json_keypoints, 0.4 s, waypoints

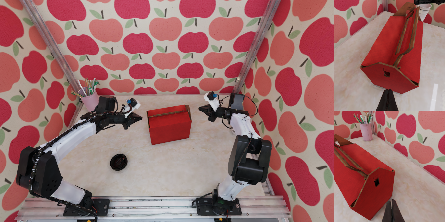R 420 -255 217, 54 76 -36, 82 -57 1, 0. L 363 67 215, 38 -76 -52, -89 -46 2, 0. Camera -139 -82 861, 65 1 -76, -1 -100 -2
{"right": {"points": [355.3, -346.7, 259.6, 411.6, -249.3, 216.7, 428.0, -260.7, 216.9]}, "left": {"points": [317.1, 158.9, 277.0, 353.7, 62.5, 214.7, 371.4, 71.7, 214.3]}}

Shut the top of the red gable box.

{"right": {"points": [355.2, -346.5, 259.5, 411.5, -249.0, 216.7, 427.9, -260.5, 216.9]}, "left": {"points": [313.7, 160.3, 286.3, 353.2, 63.7, 226.2, 370.9, 73.0, 226.2]}}
